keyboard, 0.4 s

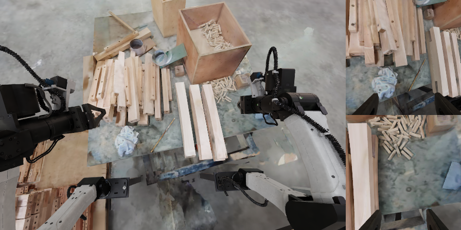R 317 546 261, 0 90 43, 100 -3 7, 56. L -240 432 168, 32 77 55, 92 -39 0, 70. Camera 735, 2 93 36, 100 -2 0

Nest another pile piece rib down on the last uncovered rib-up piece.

R> d11 r6 s2
